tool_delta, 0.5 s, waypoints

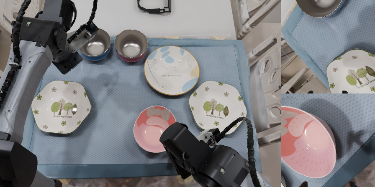R 111 723 131, -21 92 34, 46 39 -80, 43. L -195 649 375, -11 94 33, 66 32 -68, 30. Camera 850, 3 92 38, 100 -3 0

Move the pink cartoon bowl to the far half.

R500506575498500500499 L500500500500500500499
